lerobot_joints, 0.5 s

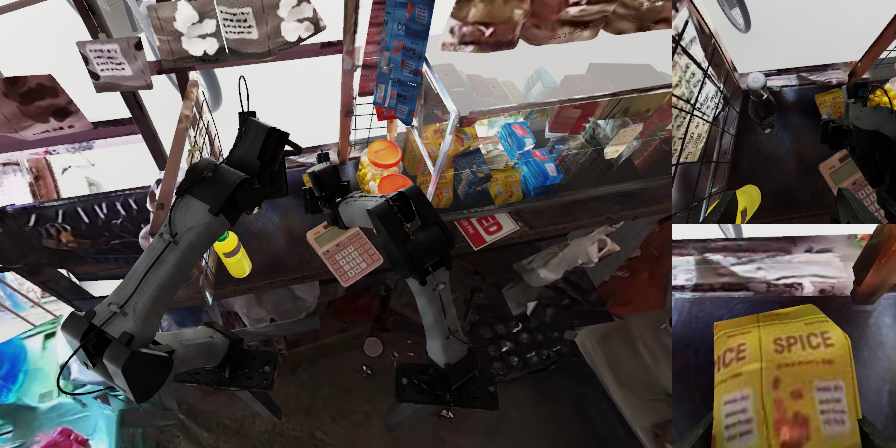R joints 37 128 77 6 14 15, 464 66 16, 69 21 -69, 28 -96 -1, 77. L joints -24 68 78 -62 -24 -27, 296 172 297, 68 15 -72, 20 -98 -1, 64. Camera -168 -7 919, 51 3 -86, 8 -100 1
{"right_j1.pos": 37.0, "right_j2.pos": 128.2, "right_j3.pos": 76.8, "right_j4.pos": 5.9, "right_j5.pos": 14.5, "right_j6.pos": 14.8, "right_grip.pos": 84, "left_j1.pos": -24.2, "left_j2.pos": 68.2, "left_j3.pos": 77.9, "left_j4.pos": -61.6, "left_j5.pos": -24.3, "left_j6.pos": -26.9, "left_grip.pos": 70}

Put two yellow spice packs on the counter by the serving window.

{"right_j1.pos": 37.0, "right_j2.pos": 130.5, "right_j3.pos": 78.6, "right_j4.pos": 7.5, "right_j5.pos": 15.8, "right_j6.pos": 15.5, "right_grip.pos": 78, "left_j1.pos": -24.2, "left_j2.pos": 68.2, "left_j3.pos": 77.9, "left_j4.pos": -61.6, "left_j5.pos": -24.3, "left_j6.pos": -26.9, "left_grip.pos": 70}
